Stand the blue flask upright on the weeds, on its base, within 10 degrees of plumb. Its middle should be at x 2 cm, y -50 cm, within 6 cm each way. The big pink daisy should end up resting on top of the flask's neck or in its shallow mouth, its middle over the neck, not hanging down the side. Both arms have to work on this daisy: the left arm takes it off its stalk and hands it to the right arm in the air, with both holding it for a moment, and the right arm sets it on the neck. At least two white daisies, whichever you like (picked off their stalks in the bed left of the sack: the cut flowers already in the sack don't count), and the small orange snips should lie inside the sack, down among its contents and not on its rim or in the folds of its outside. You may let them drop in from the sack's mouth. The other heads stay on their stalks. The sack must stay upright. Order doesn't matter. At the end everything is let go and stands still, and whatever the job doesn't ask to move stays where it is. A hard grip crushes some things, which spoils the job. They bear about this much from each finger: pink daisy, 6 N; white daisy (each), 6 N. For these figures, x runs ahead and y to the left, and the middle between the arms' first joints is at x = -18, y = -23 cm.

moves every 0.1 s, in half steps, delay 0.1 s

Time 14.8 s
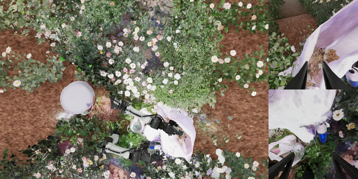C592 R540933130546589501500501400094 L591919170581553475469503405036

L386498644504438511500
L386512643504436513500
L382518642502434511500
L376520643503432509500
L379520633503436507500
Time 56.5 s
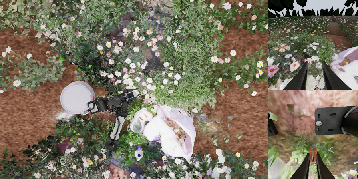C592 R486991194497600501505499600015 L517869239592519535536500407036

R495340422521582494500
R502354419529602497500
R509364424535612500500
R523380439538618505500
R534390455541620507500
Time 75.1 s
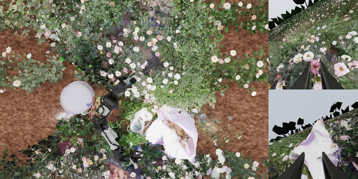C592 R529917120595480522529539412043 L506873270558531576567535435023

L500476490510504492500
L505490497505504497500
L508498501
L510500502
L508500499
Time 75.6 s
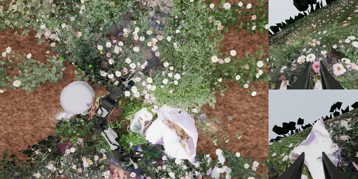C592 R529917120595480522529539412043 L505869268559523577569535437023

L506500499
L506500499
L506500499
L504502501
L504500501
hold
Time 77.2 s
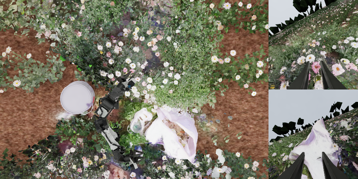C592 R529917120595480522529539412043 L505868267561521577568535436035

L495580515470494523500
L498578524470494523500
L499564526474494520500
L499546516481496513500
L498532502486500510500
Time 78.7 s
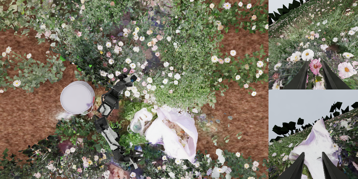C592 R529917120595480522529539412043 L505879272554540574567533433036

hold
L498494498
L497494495
L498494498
L498496498
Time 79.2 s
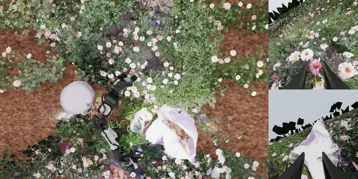C592 R529917120595480522529539412043 L505880272554541574566533433036

hold
L502498502
L502496502
L502496502
L503496505
L503496505
L503496505
L503496505
L503496505
L503496505
L503496505
L503496505
L501498504
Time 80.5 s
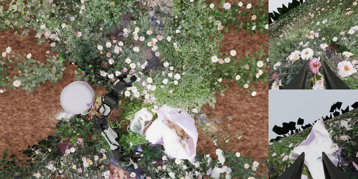C592 R529917120595480522529539412043 L505879272554540574566533433036

L501498504
L501500504
hold
hold
hold
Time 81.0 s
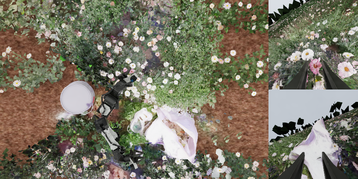C592 R529917120595480522529539412043 L505879272554539574567533433036

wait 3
L500502502498500502491
L500502500498500502491
L498500498500500500494
L495498491
L497500495
L497500495
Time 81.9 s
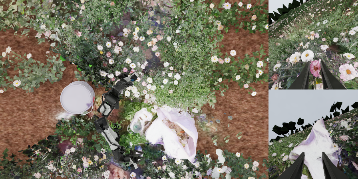C592 R529917120595480522529539412043 L506879273554540574567533433027

L497500495
L497500495
L497500495500500500495
L494500497500498500495
L497500495
L497500495
L496500497
L496500497
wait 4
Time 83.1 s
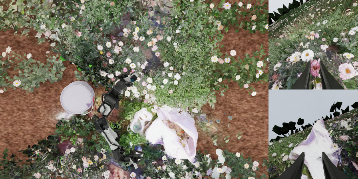C592 R529917120595480522529539412043 L505879273554540574567533433022

hold
hold
hold
hold
hold
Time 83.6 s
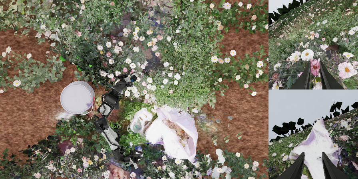C592 R529917120595480522529539412043 L505879272554540574566533433022

L498502500500500500513
L496504499500500500513
L498504500500500500507
L498504500
L502506502
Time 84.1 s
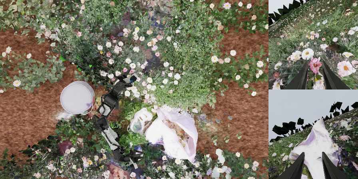C592 R529917120595480522529539412043 L505879271554539574567534433035

L503508507
L503508507
L503504507
L504498503
L504496503
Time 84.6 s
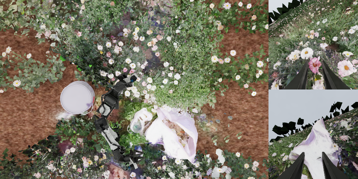C592 R529917120595480522529539412043 L505880272554541574566533433035

L504496503
L504496503
L504496503
L502496502
L502496502
L502496502
L502496502
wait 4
L502500500500502500492
L502500500498500500492
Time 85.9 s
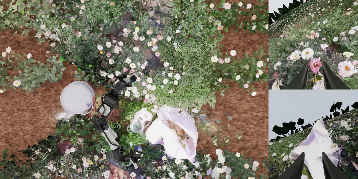C592 R529917120595480522529539412043 L505880272554540574567533434033

L502500500500502500495
hold
hold
hold
hold
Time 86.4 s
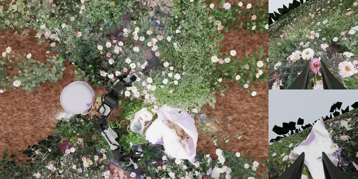C592 R529917120595480522529539412043 L505879272554540574567533433027

hold
L502502500498500500495
L500502500498500500495
hold
hold
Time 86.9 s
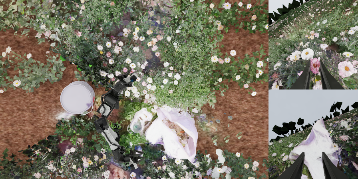C592 R529917120595480522529539412043 L505879272555540574566533433023

hold
hold
hold
hold
hold
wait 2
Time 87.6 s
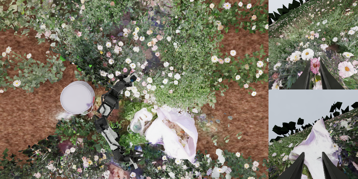C592 R529917120595480522529539412043 L505879272555539574566533433023

hold
L499496496
L498488489500498500500
L501456484514502490500
L505434483525504482500
L500448486522502481500
L495452483522500481500
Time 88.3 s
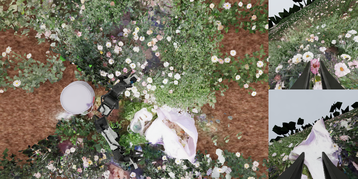C592 R529917120595480522529539412043 L506874270558534574565534433023

L490468486515498486500
L493476493512498490500
L498482502507498493500
L499488504505498495500
L499488504505496495500
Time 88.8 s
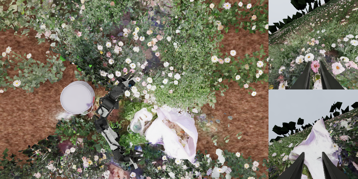C592 R529917120595480522529539412043 L505871268561526575566535434023

L499488504505498495500
L497492504503496496500
L496492499
L494494497
L494496499
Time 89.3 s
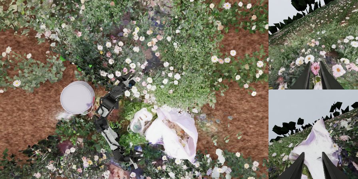C592 R529917120595480522529539412043 L506870269561525575567535434023

L494496499
L494496499
hold
hold
hold
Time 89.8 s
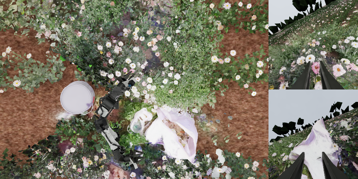C592 R529917120595480522529539412043 L505869268560523576568535436023

hold
L502504500
L502506502
L502506502
L499522504493498505514
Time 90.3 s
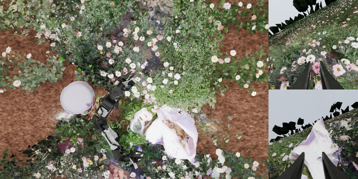C592 R529917120595480522529539412043 L505869268560523577568535436023

L495538507486494510514
L496558511479494517507
L498576512472496521500
L499570516474498520500
L500560522477498518500
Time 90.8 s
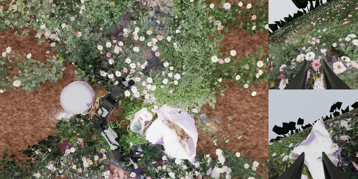C592 R529917120595480522529539412043 L504872268558528577568535436036

L506548521481500515500
L510538512486504512500
L508526499491506507500
L505520493493506505500
L504518490493506505500
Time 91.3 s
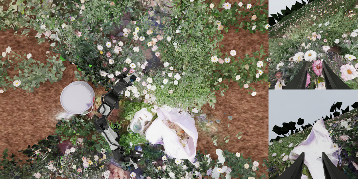C592 R529917120595480522529539412043 L504877273553537576569534436036

L504518490495506505500
L504516490495506505500
L503512492495506503500
L501506494
L501502496
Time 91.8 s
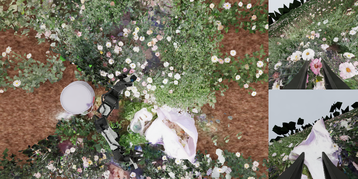C592 R529917120595480522529539412043 L505879272554540574567533434036

hold
hold
hold
hold
L498498500500498500490
L500498500500498500490
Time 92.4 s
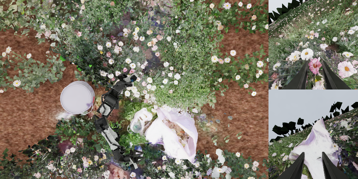C592 R529917120595480522529539412043 L505880272555540573566533433034

L500498500500498500495
L498496502
L498496502
hold
L501502504
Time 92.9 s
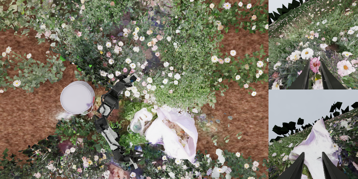C592 R529917120595480522529539412043 L505879271555540574566533433026

L501502506
L501502506500498500495
L501502506500498500495
L501502506
L501502506
